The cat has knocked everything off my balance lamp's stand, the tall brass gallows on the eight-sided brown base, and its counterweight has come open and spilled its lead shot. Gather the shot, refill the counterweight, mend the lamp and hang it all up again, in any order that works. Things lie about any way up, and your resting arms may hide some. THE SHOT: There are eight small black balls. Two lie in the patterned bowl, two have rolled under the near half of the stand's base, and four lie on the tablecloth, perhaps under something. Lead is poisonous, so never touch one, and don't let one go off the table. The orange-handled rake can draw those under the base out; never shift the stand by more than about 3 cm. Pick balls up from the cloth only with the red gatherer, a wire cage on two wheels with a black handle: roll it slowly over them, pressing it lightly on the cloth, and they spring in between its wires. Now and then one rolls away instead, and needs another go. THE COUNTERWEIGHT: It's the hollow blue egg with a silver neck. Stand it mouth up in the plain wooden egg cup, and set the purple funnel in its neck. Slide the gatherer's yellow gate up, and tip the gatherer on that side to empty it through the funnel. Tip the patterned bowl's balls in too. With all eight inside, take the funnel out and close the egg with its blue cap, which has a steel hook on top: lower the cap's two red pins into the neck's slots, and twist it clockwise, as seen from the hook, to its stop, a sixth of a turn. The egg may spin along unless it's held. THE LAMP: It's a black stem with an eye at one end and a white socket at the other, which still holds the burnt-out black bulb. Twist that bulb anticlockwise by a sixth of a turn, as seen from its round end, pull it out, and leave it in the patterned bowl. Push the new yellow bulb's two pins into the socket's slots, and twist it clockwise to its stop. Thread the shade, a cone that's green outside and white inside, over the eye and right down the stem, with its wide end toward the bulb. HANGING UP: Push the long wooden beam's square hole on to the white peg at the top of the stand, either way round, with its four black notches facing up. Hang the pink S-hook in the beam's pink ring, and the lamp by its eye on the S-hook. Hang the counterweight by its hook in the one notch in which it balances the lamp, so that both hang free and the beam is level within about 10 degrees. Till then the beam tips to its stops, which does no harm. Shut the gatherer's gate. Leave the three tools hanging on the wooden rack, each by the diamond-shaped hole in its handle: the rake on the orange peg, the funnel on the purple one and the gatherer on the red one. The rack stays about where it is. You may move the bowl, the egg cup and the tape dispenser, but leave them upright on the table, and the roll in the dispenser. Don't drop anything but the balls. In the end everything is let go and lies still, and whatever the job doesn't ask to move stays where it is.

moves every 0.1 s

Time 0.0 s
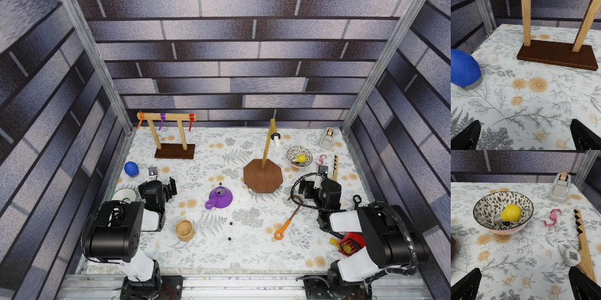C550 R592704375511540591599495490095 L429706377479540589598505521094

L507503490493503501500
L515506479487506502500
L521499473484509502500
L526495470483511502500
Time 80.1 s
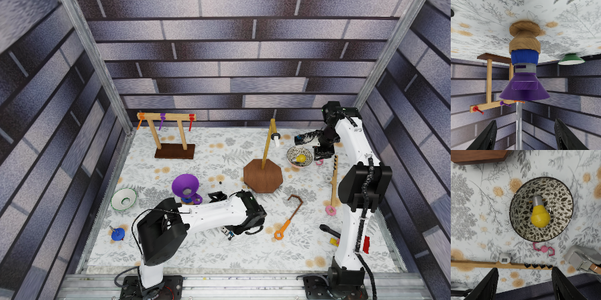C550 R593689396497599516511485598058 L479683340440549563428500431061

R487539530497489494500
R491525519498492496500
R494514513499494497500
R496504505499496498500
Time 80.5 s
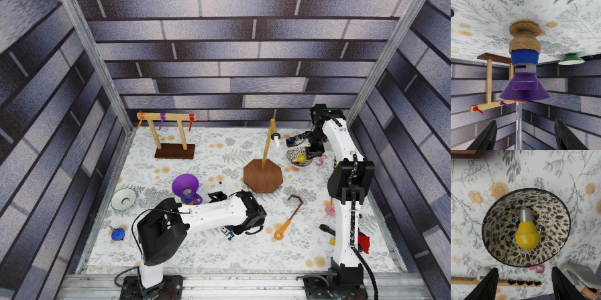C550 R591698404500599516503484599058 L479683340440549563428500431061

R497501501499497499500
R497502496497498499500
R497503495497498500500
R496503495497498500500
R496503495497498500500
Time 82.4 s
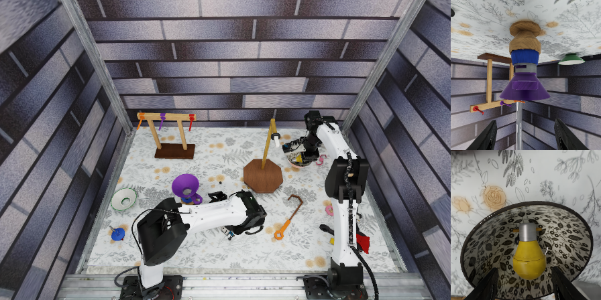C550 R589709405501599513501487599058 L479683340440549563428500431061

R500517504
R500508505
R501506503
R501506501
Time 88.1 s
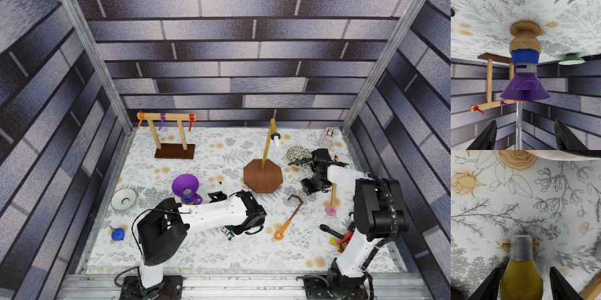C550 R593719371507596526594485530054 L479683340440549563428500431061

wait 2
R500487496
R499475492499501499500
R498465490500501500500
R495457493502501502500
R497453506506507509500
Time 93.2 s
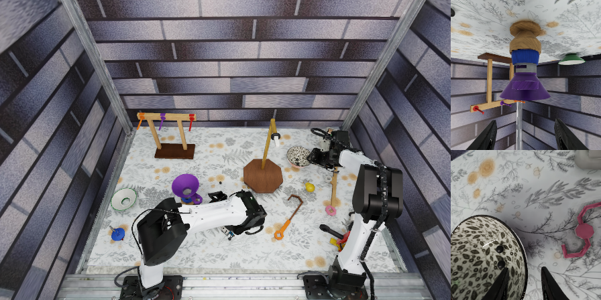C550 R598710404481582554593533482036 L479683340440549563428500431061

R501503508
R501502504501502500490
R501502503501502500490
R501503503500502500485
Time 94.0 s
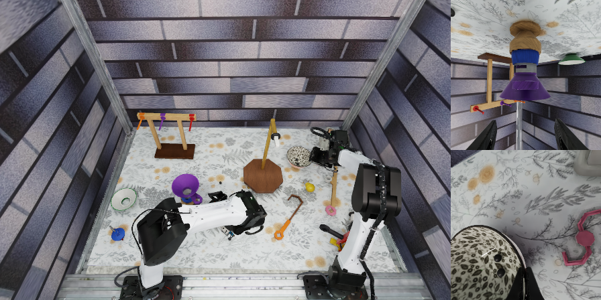C550 R599710406482581556592534481005 L479683340440549563428500431061

R499505496
R499505496
R499505496
R499505496
R499505496
R499505496
R499505496
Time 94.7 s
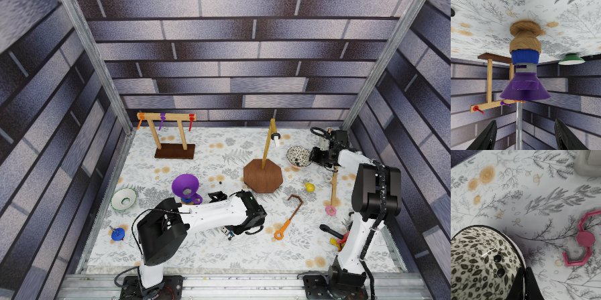C550 R598710406482581556592534482005 L479683340440549563428500431061

R499505496
R499505495
R499505495
R499505495
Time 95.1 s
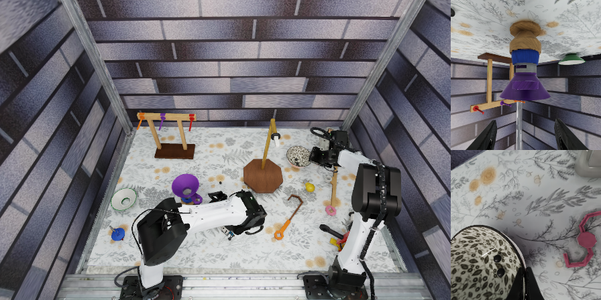C550 R598710406481580557592535482005 L479683340440549563428500431061

R500505495
R499490492496500500496 L492497500503494493500
R499476489495500500496 L484494500506488486500
R503459481497498500496 L476490500510481477500
R507442475501495501496 L470487500512476471500
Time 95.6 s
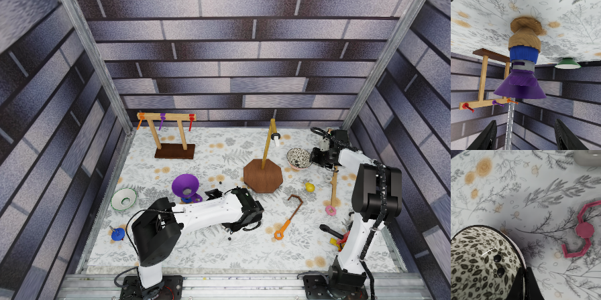C550 R598709402481584551592533480005 L475681341440552560435512425061

R509426463506494500496 L469488500513474468500
R510414456511493500496 L472492500512473468500
R498415446512493500496 L474495499512473468500
R482423442510491501496 L476497500512473468500
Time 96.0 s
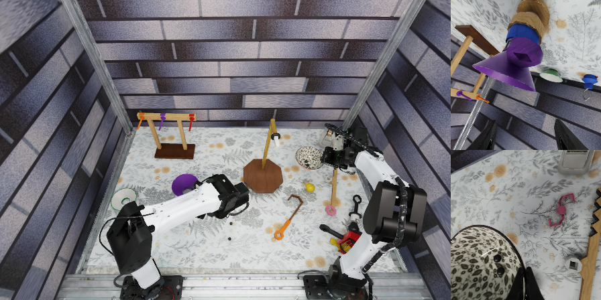C550 R601689388482581556594532485005 L466676342442563552464537414061

R467437441507492500496 L477498500512472468500
R461447441505493498496 L478498501512472467500
R452457441505493497496 L480498501512473467500
R451462441504494496496 L482498502513473467500
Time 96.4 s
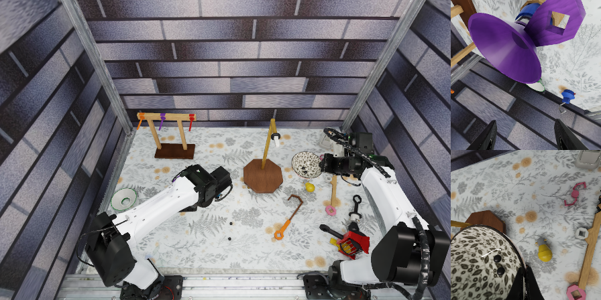C550 R588675370479579557596529496005 L457673343448573544500552415061

R451466444505496496496 L484498502514473467500
R452468448505497495496 L486498504514473467500
R451465454508498496496 L486498504514473466500
R452460460510499497496 L488497505515474466500
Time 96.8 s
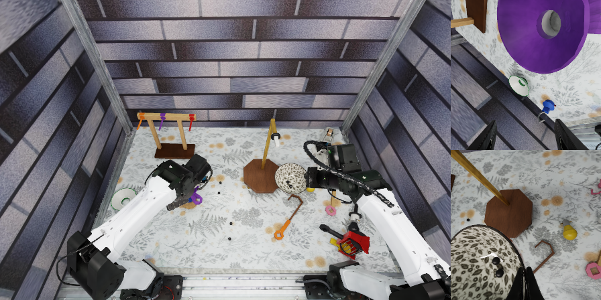C550 R567667353476578558597522509005 L448671343457581540538556427061

R449458472512499498496 L489497505516474466500
R446454483513499500496 L490496505517474467500
R443446498515500503496 L491495506517474467500
R439441509516501505496 L491494507518474467500
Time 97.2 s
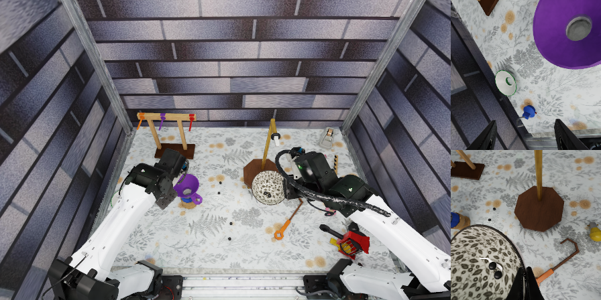C550 R545660345472575559596517524005 L441670343469586540571549450061

R437444518515501506496 L492493506519475467500
R434447523514501507496 L493492506519475467500
R434454528513501507496 L494492505519475467500
R432459531513501508496 L494492506520475467500
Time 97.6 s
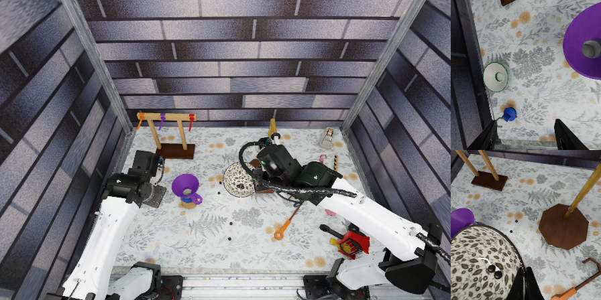C550 R521653350469572562594513531005 L434668341480587545593532480061

R432467536513500507496 L495492505519476469500
R431472539513499507496 L496491505519477470500
R434480545512499506496 L498491506516482476500
R436485548512498506496 L499493507514486481500
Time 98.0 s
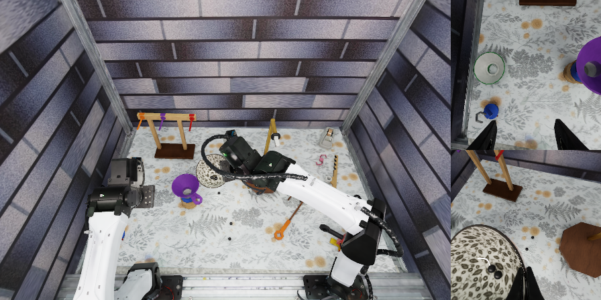C550 R498656361468570563593511535005 L430668338487586550599511507061

R444493552511498506496 L503493509511493487500
R450499555510498505496 L504493510509497491500
R460500551509499505496 L505493511509499494500
R468499548508500506496 L504492511508500496500
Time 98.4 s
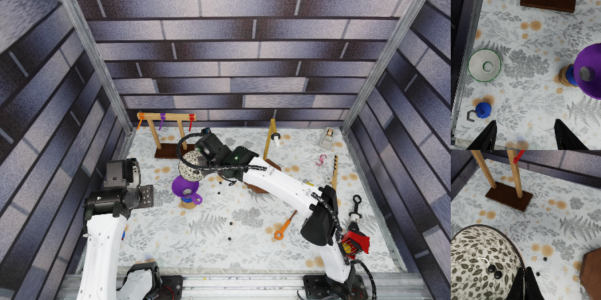C550 R482668375468570564592506539005 L430668338491585551599504512061

R479490538508501507496 L503492511508500497500
R485481531508501508496 L502492511508500497500
R490471521508501509496 L501493509507500498500
R493468515507500509496 L501495507505500499500
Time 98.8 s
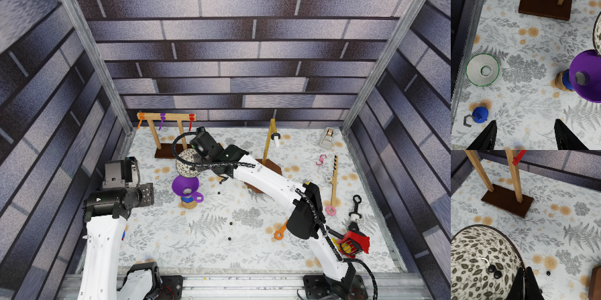C550 R478672381469569565592505539005 L430667340493583555599501512061

R496470511506500508496 L501497504503500500500
R497470511506501508496 L500499502
R497471511506501508496
R498471512506501508496
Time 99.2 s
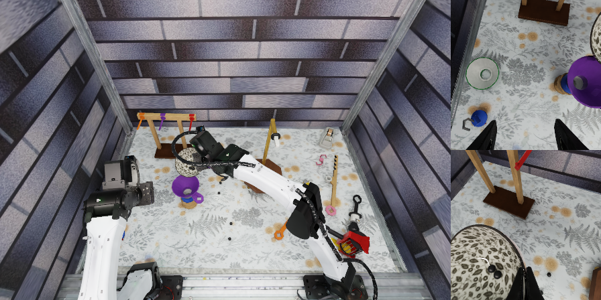C550 R477670382467568565592506539005 L430666341493582557599500512061

R498474510506501507496
R499481507504501506496
R499487503503501503496
R500491500
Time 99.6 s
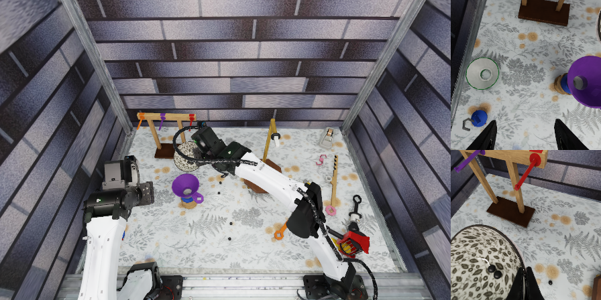C550 R477667384465564568592509539005 L430666341493582557599500512061

R500492499
R500495498
R501496498
R501496498
R502496499
R502496500
R502497500
R502497500
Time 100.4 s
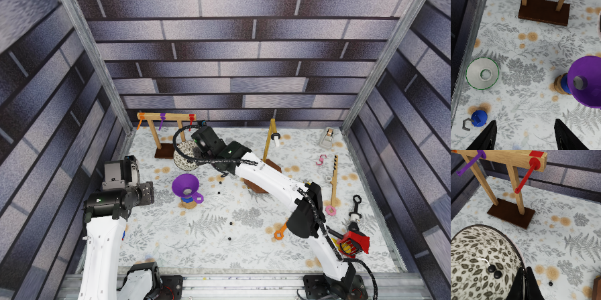C550 R477666385465563569592509538005 L430666341493582557599500512061

R501497499
R501497499
R501497499
R501497500
R501498499
R501498499
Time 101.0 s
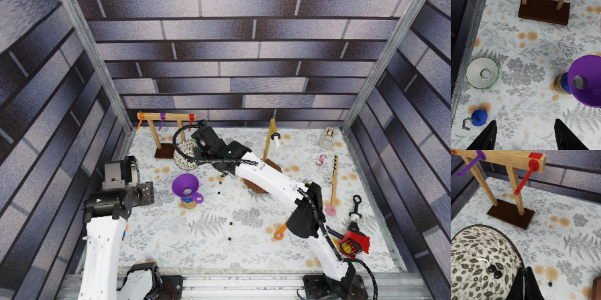C550 R477665385465563569592509538005 L430666341493582557599500512061

hold
hold
R499492497509500501496
R497486495518502501496
R497488491524502500496
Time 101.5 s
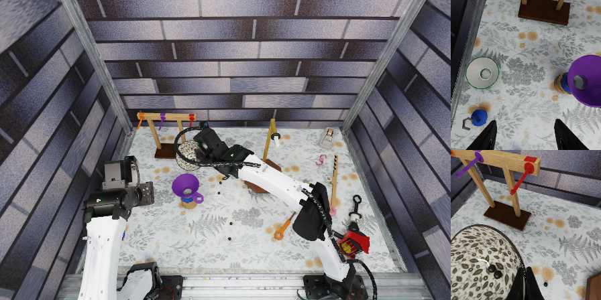C550 R479665383467559574593504538005 L430666341493582557599500512061

R490488489527501500496
R488491489527501500496
R491493492526501500496
R494492494525502500496
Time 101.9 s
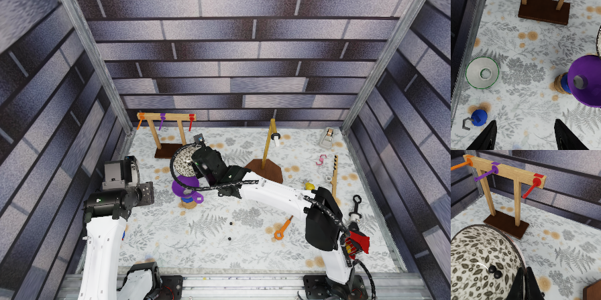C550 R477665378468542585591491539005 L430666341493582557599500512061

R496490494525502500496
R496487494524502500496
R496486492522502501496
R496488492520502501496
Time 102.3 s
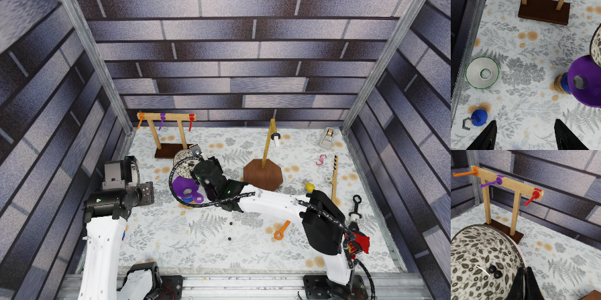C550 R476665375469526591591480537005 L430666341493582557599500512061

R497492492519502500496
R497495491518501500496
R497499491518501499496
R497501490516501499496
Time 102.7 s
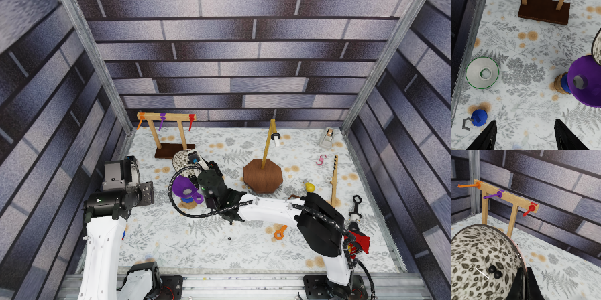C550 R476662373470510595591472532005 L430666341493582557599500512061

R496504490515500499496
R494508490514500498496
R493513490513499497496
R492518490513499496496
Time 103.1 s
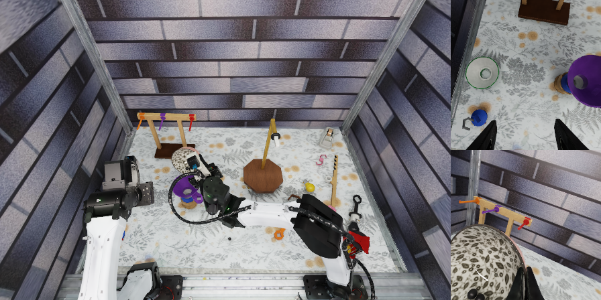C550 R477656370471496596591469526005 L430666341493582557599500512061

R491523489512498495496
R491523489512498494496
R491521489512498494496
R491519489513498495496
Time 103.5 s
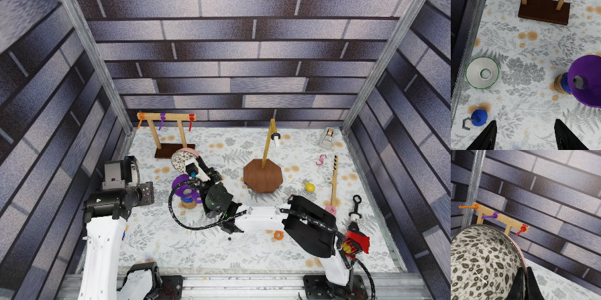C550 R476655368472485595591464521005 L430666341493582557599500512061

R491520489513498495496
R490525489511498494496
R489528488509497492496
R489529490506496493496
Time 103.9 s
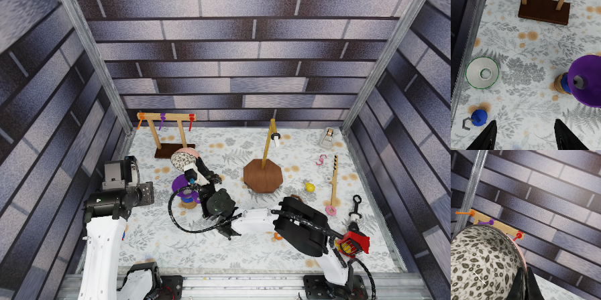C550 R476655366474475593591461515005 L430666341493582557599500512061

R490528492504496493496
R489528494502495494496
R488529495501495494496
R487532495500495493496
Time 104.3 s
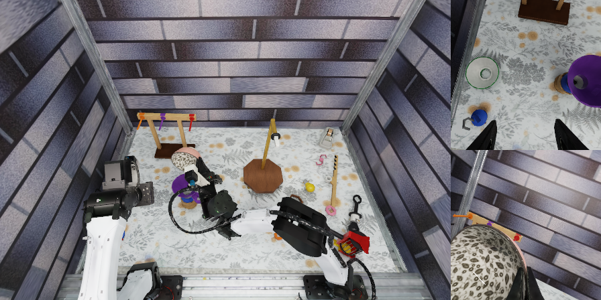C550 R477654366474472593591461513005 L430666341493582557599500512061

R487532495500495493496
R488530496499495493496
R491520497500496495496
R495505498
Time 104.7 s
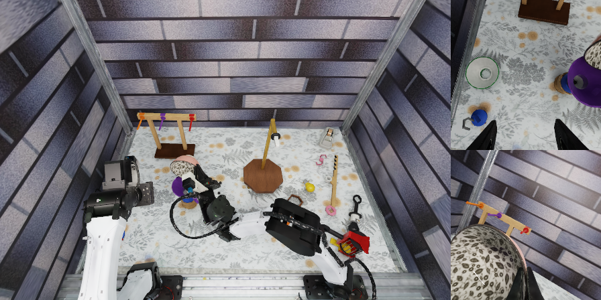C550 R474663365469475592587454518005 L430666341493582557599500512061

R499496499
R501495500
R501496500
R501497500
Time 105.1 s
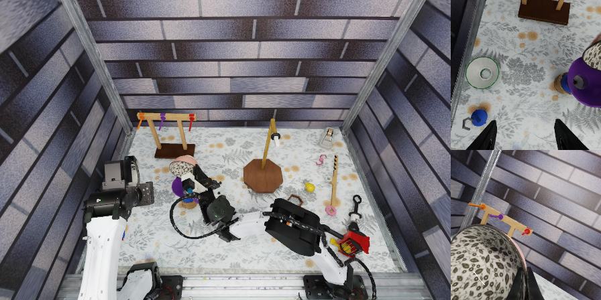C550 R473663364468475591587455518005 L430666341493582557599500512061

R501497500
R501497501
R501498501
R501498501
R501498501
R501498501
R501498500
R501498500
R501498501
R501498500
R501498501
R501498500
hold
R500498500
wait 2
R501485500499500501496
